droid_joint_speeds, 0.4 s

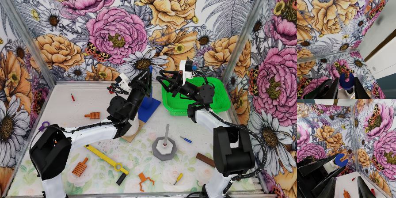R joints 7 98 62 72 -57 39, 402 -112 381, 34 88 32, 94 -31 -12, 36. L joints -47 107 74 62 -16 -84, 399 -60 401, 77 -43 47, -39 28 88, 25. Camera -145 -50 876, 65 -1 -76, -2 -100 0

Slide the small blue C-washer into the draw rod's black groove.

[0.01, -0.01, -0.01, -0.01, 0.02, -0.02, 0.60, 0.00, 0.00, 0.00, 0.00, 0.00, 0.00, 1.00]
